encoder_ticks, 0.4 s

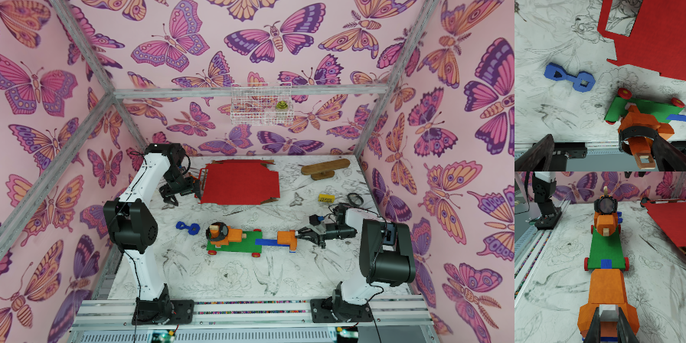R joints -9 93 44 -56 -71 -107, 229 -175 122, 5 95 -32, 100 -5 0, 15. L joints -5 116 111 -92 10 -16, 354 247 171, -12 -17 -98, 22 -97 14, 92. Camera -107 -27 906, 63 0 -77, -1 -100 -1
1946,3112,2551,1411,1244,834,15,1994,3365,3310,1007,2160,1867,92

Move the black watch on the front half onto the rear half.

1946,3112,2551,1411,1244,834,14,1837,3310,3358,984,2038,2122,92
